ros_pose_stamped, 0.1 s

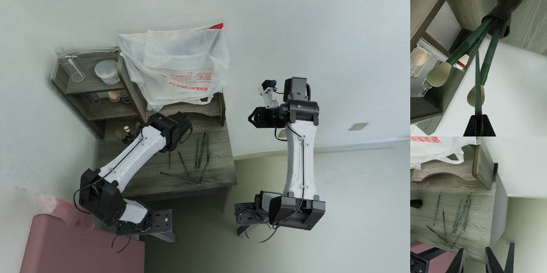R 268 -201 270, 47 43 -77, 16 -90 -40, 23. L 254 217 228, 43 73 -53, -88 20 -44, 8. Camera -152 -14 965, 47 -2 -88, -8 -100 -2
right_pose: {position: {x: 0.2681, y: -0.2007, z: 0.2698}, orientation: {x: -0.941, y: -0.028, z: -0.255, w: 0.219}}
right_gripper: {position: 0.0231}
left_pose: {position: {x: 0.2543, y: 0.2172, z: 0.2281}, orientation: {x: -0.623, y: 0.614, z: 0.118, w: 0.471}}
left_gripper: {position: 0.0076}

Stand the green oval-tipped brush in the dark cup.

right_gripper: {position: 0.0237}
left_pose: {position: {x: 0.2493, y: 0.2291, z: 0.2220}, orientation: {x: -0.541, y: 0.680, z: 0.186, w: 0.458}}
left_gripper: {position: 0.0013}
